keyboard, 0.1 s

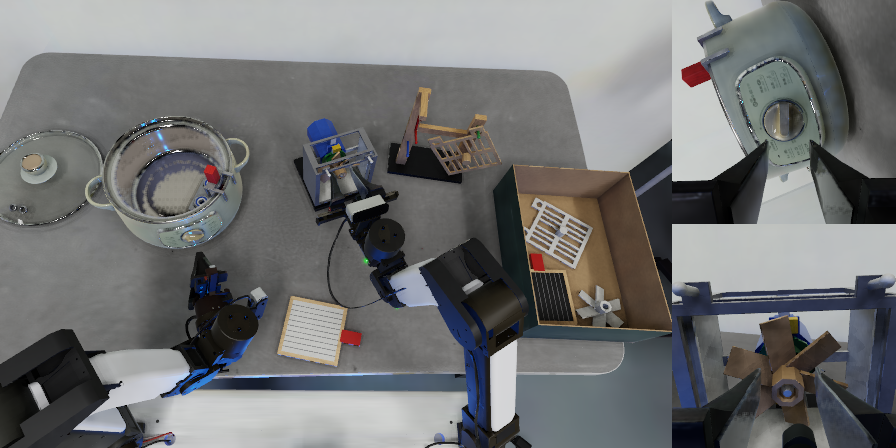R 56 744 457, -38 -2 93, 92 8 38, 36. L -202 760 274, -36 18 91, -22 93 -28, 29. Camera 852, 5 90 43, 100 -6 0

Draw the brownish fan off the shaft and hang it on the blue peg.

R> x36
